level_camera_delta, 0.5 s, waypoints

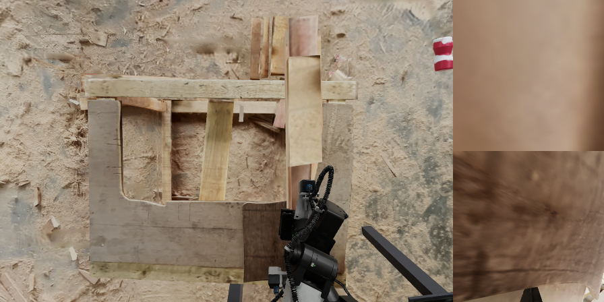R 123 897 -320, -33 78 53, -21 -61 76, 0. L 118 848 -224, 0 99 14, 100 1 -7, 57. Camera 1645, -8 99 -8, 100 8 0

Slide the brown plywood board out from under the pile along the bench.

R429507506495499498500 L500498502503500499459
